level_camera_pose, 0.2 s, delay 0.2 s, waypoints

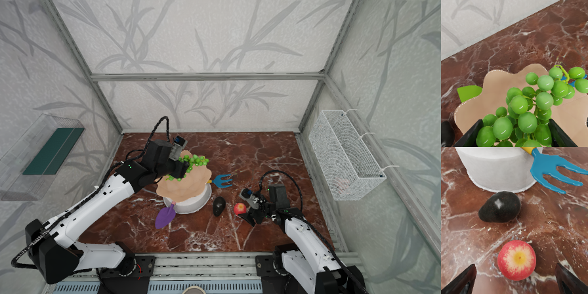R 102 801 335, -67 64 37, 49 0 87, 85. L -162 632 457, 31 66 69, 88 8 -47, 68. Camera 886, 0 76 64, 100 0 0
R526700334433564537549500587085 L459658364531566569588508453068

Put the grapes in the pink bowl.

R526700334433565537549501587085 L459666363531566568588508452061
